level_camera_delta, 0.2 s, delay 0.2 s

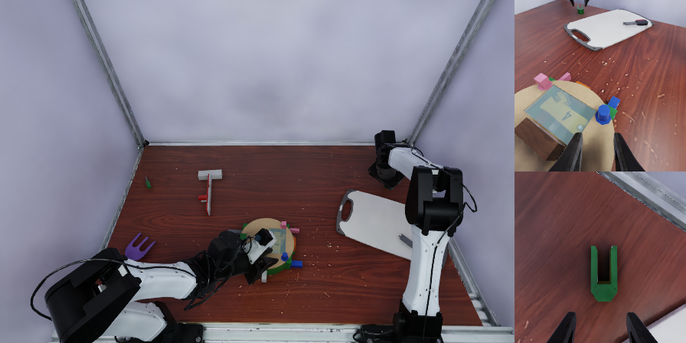R 455 815 659, 38 88 29, 58 2 -81, 43. L 26 772 352, 80 47 38, 45 -5 -89, 31. Camera 862, -1 75 66, 100 2 0

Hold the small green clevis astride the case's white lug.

R504501499500501498501 L500500500500500500501
